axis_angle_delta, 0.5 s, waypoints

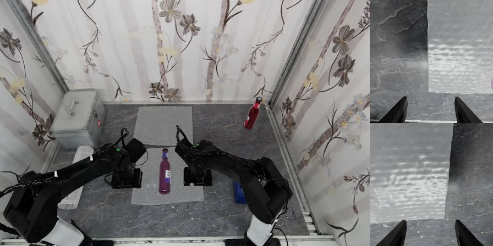R 228 -110 61, -3 -2 -100, -1 -100 2, 63. L 219 160 72, -1 -1 -100, 3 -100 1, 62. Camera -120 -48 891, 63 -1 -78, -1 -100 1

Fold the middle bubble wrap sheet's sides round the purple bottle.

right position: 0.4 -0.5 0.6; rotation: 0.55 -0.59 0.60 1.8; gripper: 6.2
left position: 0.5 -1.0 -0.2; rotation: 0.13 -0.75 0.65 0.4; gripper: 6.2
